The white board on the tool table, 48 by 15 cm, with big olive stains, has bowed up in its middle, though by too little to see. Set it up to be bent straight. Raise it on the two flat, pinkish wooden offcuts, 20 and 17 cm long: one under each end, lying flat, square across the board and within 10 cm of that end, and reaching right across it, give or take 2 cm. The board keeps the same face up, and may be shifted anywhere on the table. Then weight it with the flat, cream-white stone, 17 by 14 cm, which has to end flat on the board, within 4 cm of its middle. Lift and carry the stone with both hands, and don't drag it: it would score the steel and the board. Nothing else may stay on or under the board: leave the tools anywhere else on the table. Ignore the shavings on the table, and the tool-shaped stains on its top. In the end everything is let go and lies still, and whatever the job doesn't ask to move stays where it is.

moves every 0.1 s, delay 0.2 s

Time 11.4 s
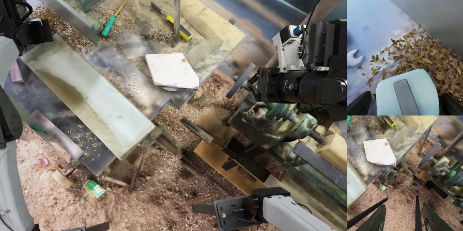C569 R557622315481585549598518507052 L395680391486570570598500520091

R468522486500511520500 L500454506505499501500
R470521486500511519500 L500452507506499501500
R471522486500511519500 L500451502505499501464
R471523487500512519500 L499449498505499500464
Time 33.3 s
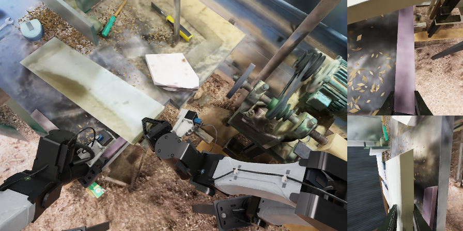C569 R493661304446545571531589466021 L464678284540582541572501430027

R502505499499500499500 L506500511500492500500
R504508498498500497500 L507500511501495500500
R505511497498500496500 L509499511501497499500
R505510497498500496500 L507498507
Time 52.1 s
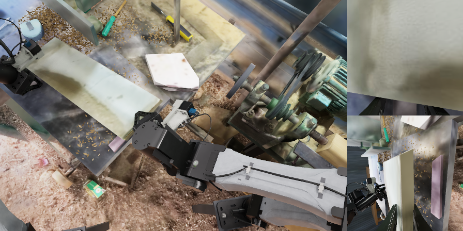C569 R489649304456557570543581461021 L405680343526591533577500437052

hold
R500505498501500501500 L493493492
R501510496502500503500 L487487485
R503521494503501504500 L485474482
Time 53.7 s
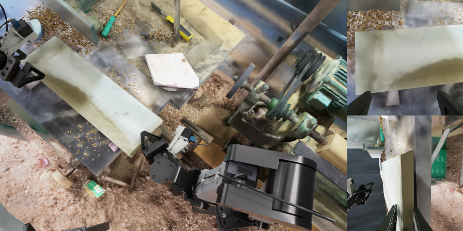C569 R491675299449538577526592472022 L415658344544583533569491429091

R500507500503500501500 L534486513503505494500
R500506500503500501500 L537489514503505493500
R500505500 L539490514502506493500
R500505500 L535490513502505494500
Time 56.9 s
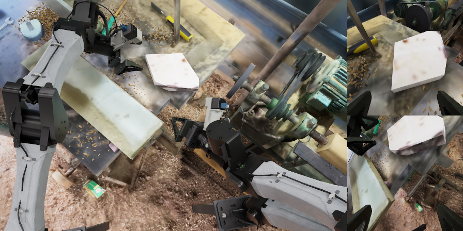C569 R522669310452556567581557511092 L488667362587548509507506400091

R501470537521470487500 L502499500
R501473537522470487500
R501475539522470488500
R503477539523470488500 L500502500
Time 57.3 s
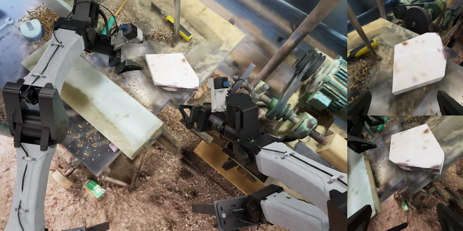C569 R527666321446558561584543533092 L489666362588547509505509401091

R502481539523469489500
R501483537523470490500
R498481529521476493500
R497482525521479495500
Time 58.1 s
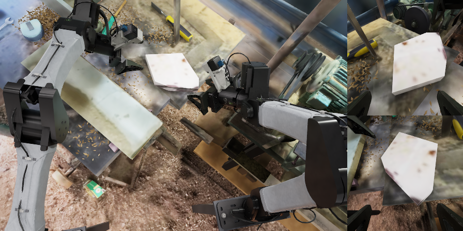C569 R532670336434559546567520572092 L489667362588547509505509401091

R498482520515489498500
R499483519514489498500
R500484520514488498500
R500485520515488498500
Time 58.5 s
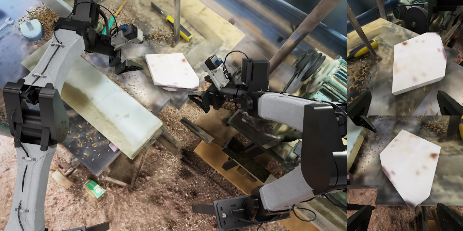C569 R532672338432560542560514579092 L489667362588547509505509401091

R499485519515488498500
R499483517513490499500
R498481516512493500500
R498480516511495501500
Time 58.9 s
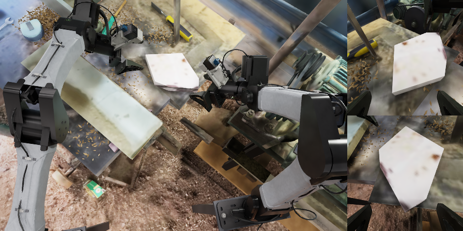C569 R533673340430561538553509584092 L489667362588547509505509401091

R499480515510497502500
R499480515509497502500
R499481514509497502500
R499483512508498502500
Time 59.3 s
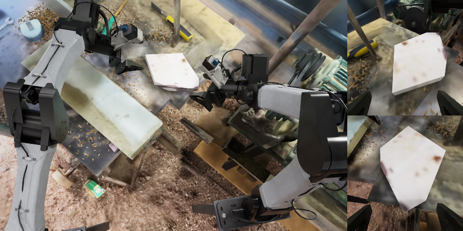C569 R532673341429560537551506586092 L489667362588547509505509401091

R499489507505499501500
R499493504503499501500
R500494503
R500496502
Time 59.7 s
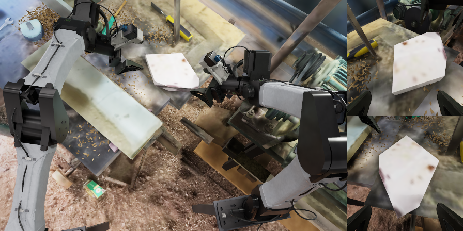C569 R532670343428557539549502587092 L489667362588547509505509401091

R500498501
R500498501
hold
hold
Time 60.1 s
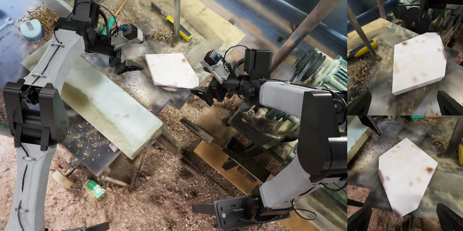C569 R532669344427556539548501588092 L489667362588547509505509401091

R500506501 L500510500499500501500
R500514501501499501500 L501519499498500502500
R500524499 L503527499496500502500
R500535494496500500500 L504530499496500503500
R501535490494500500500 L503524500497500503500
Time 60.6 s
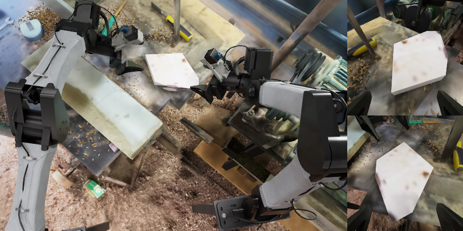C569 R532668346427553542548497588092 L489669362588547508505508400091

R500533487492500499500 L503514502
R498531488492500499500 L503507503
R495526490494500500500 L504502503
R493522491494500500500 L504502501
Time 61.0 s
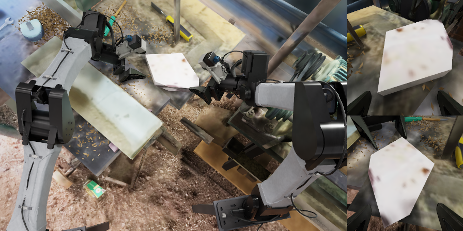C569 R532674348426553542548496588092 L491678361587549505504504400091

R492519491493500499500 L504504498498498502500
R491518491492501499500 L503504498497498502500
R489517494493501499500 L503501497497498502500
R490516496493502499500 L503495499
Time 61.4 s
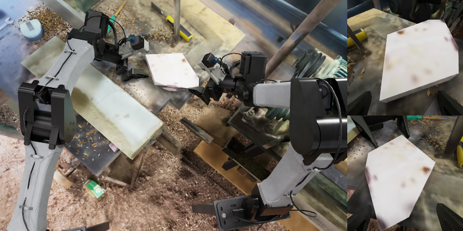C569 R531675348426552542547496588092 L493679361587548506503507400091

R493515498494502499500 L502496500
R496513499495502499500 L500494500
R498512499495502499500 L500494500
R498513498495502499500 L499494500
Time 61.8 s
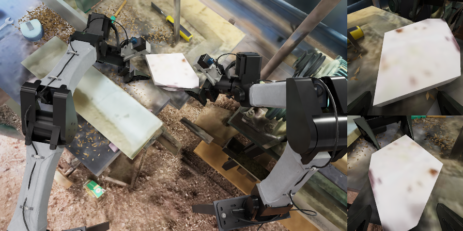C569 R528676347425553541546498589092 L494680361587548505504505400091

R498513497495502498500 L498494500
R499513497495502498500 L498494500
R499510498496502499500 L498494500
R500507498497501499500 L499494501
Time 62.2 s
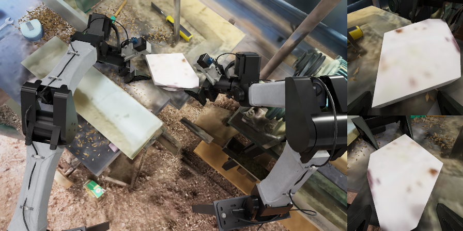C569 R528677348426554540547499588092 L494680361587548505504504400091

R500504498 L499494502
R500502499 L499494502
L499494502
L500494501
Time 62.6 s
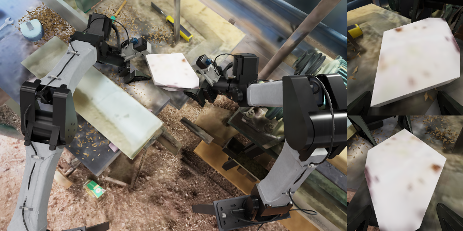C569 R528679347427555540548500588092 L494680361586550506505504400091

L500495501
L500495500
L500495500
L500496500
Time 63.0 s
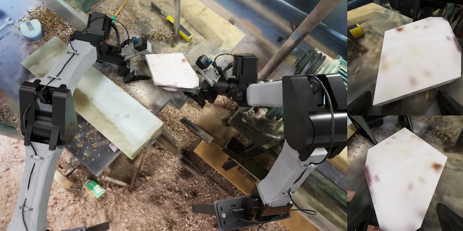C569 R528679347427556540548501588092 L494680361586551507505504400091

L500497500
hold
hold
R500499500500500500481 L500498500500500499481
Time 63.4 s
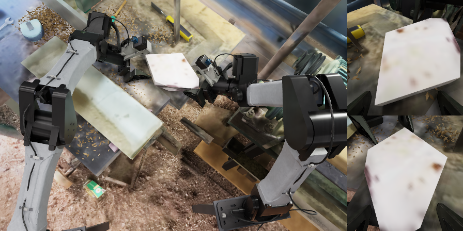C569 R528679347427556539548501588092 L494679361586551507505505400091

R500499500500500500481 L500498500500500499481
R499499500501500500491 L500499500500500499490
hold
hold
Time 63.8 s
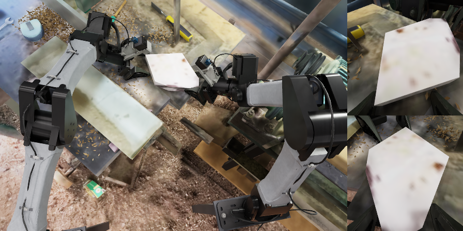C569 R528680347427556539548502588074 L494679361586551507505505400073

hold
R493493503504498502500 L513498492498503498500
R487487505506496503500 L525497484496506496500
R485486503506495504500 L529496480496507495500
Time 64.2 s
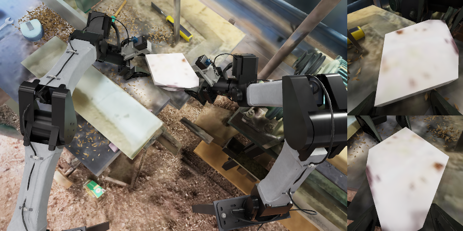C569 R528679347427556539548501588074 L494678361586550506505505400072

R485484503506495505500 L534496476495509494500
R483478503507493506492 L531485484501509493490
R481473501508492508492 L529473492506509491490
R478464500510489510493 L527458498512509489493
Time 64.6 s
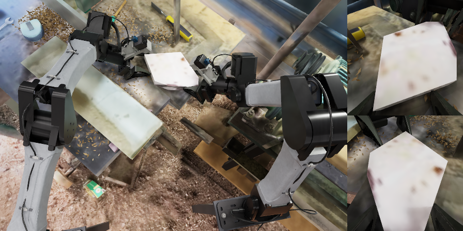C569 R527679348426554540547498588074 L494678361587550507506504400071

R475455498511487512504 L527443503516509488500
R474450493510486513500 L526439497514508488500
R474446488509485514500 L525436491513508489500
R471440476509482515500 L519434477510505490500
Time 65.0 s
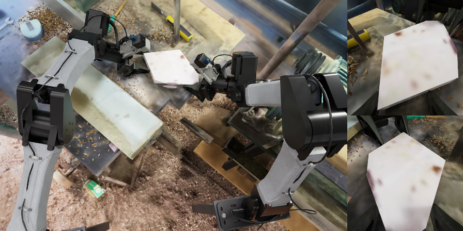C569 R527678350426552543547495588072 L493677363587548509506509401064

R471436467510480514500 L510446466505501494500
R476445460508482512500 L494474461498496498500
R484470454502485507500 L484495462494492500500
R500500500500500500500 L500500500500500500500
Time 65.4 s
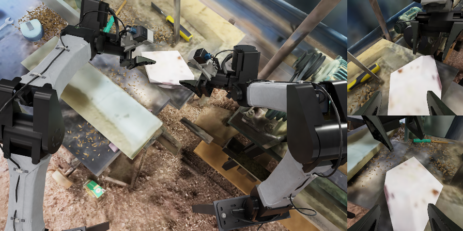C569 R520663346417541538538492592067 L498655356592538512503524403062

R500500500500500500500 L500500500500500500500
R501500502 L500502506503500500500
R501499496 L497514498
R502499497 L498510500
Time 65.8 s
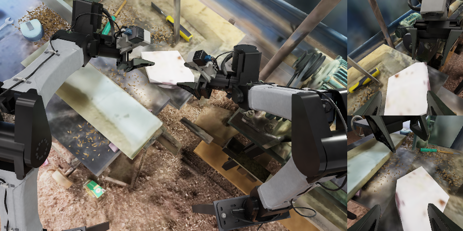C569 R518660343414538534533491594067 L497649352592536514505524403062

R502499497 L498508501
R502499497 L498508501
R502499497 L498507502
R501499497 L499506502
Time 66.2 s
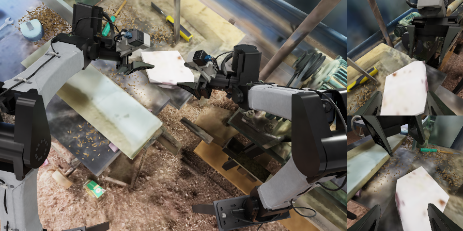C569 R518660343414538534533491594067 L497651351592536514505524403062

R500498497 L499505502
R500498497 L499505501
R500498498 L499505501
R502500499497501497526 L497510504499499502529
R504502500495502494526 L494514508497498504529
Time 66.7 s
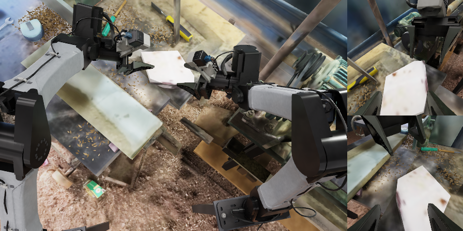C569 R518660342414539533533492594067 L497651351592536514505524403062

R506501506494505489512 L491518511496498505514
R508498514495506485500 L489521516496497506500
R509495519497507483500 L486524519496496507500
R509496520498506482500 L484526520496496508500
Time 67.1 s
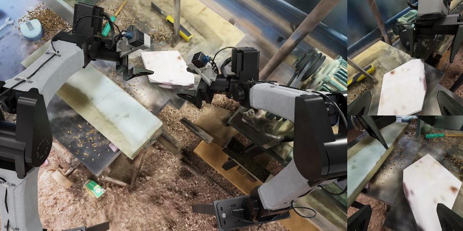C569 R520664339418550528535505593092 L496652351591539512505520402091

R509499519496506481500 L484526521496496509500
R510500519496506480500 L484527521496496509500
R510503519495506480500 L484527520496496509500
R510507517494506481500 L485526519496496508500
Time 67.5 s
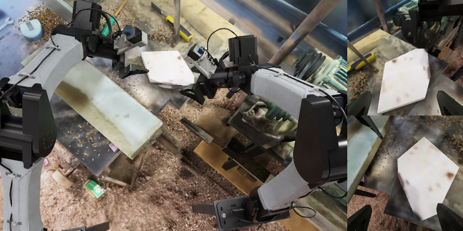C569 R523664340430567525542510590092 L492658355588546512506514401091

R508511516496505485500 L488521515498497506500
R508513514495505486500 L489519513498497505500
R508513512493505487500 L490518511498497505500
R506512512493505488500 L490517511497497505500
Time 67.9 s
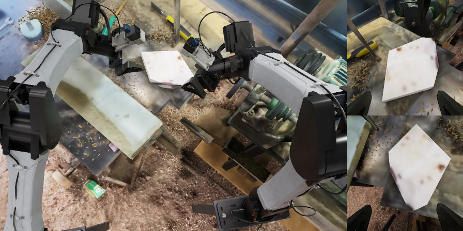C569 R525664342444579523548509587092 L489663359585552513508510401091

R504510512496504491500 L491517508497498504500
R503510511496504492500 L492517508498498504500
R503510509496503493500 L492516508498498504500
R502510510496503493500 L492516508497498504500
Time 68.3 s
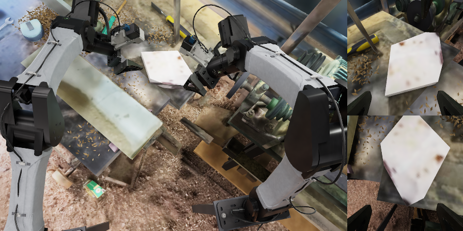C569 R527665343453586519552510585092 L487665361583555513510509401091

R502510509496503493500 L491517509497498504500
R501508509498502495500 L492516507498498503500
R500508508499501497500 L494514505499499502500
R500507507 L495511503
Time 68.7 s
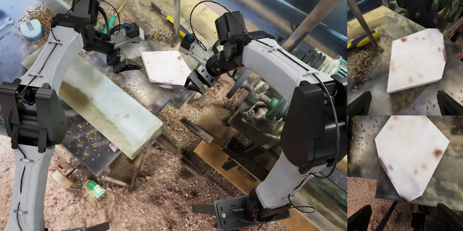C569 R528666344458589516554510583092 L486667362581557513510507401091

R499507507 L496511503
R499507507 L496511503
R499507504 L496511503
R499504502 L496510502
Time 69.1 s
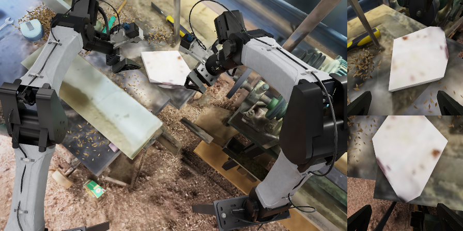C569 R528667345459590516555510583092 L486667363581557513510508401091

R499501502 L497506501
R499499502
hold
hold
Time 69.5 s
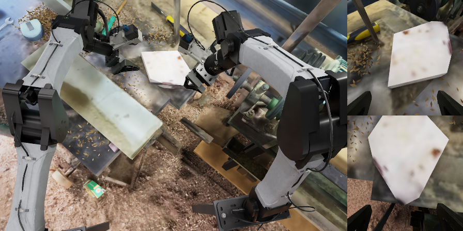C569 R528668346460591515555510583092 L485670363580558512511506401091

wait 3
R499511500 L501508501499500501500
R497522501501501500500 L501517501
R498531498 L503525501
R502536489496501498500 L504528499
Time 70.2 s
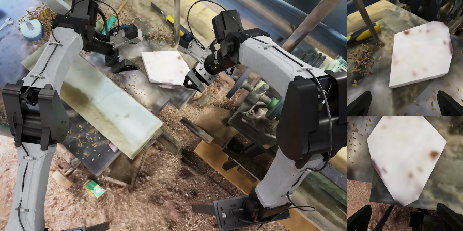C569 R527668347460590518555508583092 L484670364580559513511506401091

R504531487495501498500 L503526496496500501500
R503524490496501498500 L504525494495500501500
R501520492497500499500 L506523494496500501500
R498517494497500499500 L507517495497499501500
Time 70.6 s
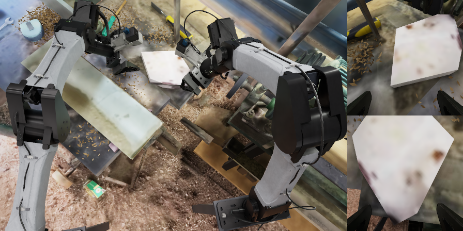C569 R527676348460590519555507583092 L484675365580559514511508401091

R497514494496500499500 L509514493496500501500
R496510495497500499500 L510509492496500500500
R495506499 L513505493497500500500
R494502502 L514505493496500500500
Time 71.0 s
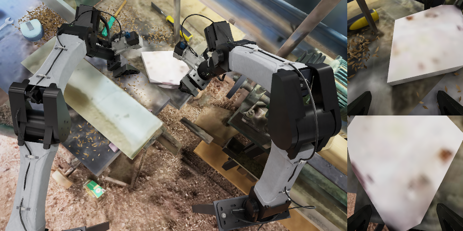C569 R525679348461590517555508583092 L484679366579560514512508401091

R493500505 L514502493496500500500
R495500504 L512501493
R498500502 L510501494
L508501495
